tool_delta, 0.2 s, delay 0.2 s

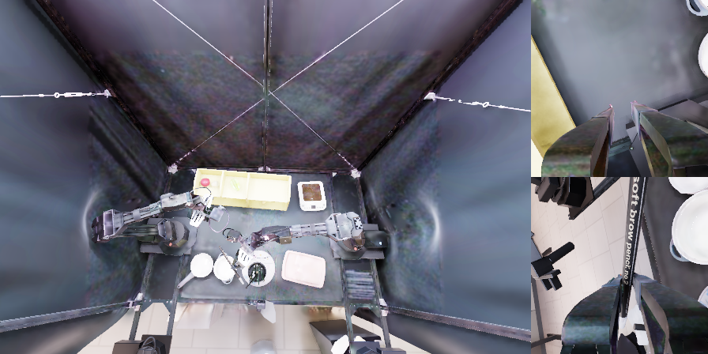R -122 996 59, -63 62 -47, 19 71 67, 5. L -250 1021 279, 20 98 -8, -35 0 -94, 14. Camera 1248, 2 90 44, 100 -2 0

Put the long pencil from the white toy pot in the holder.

R486494475514500466495 L500500500500500500499
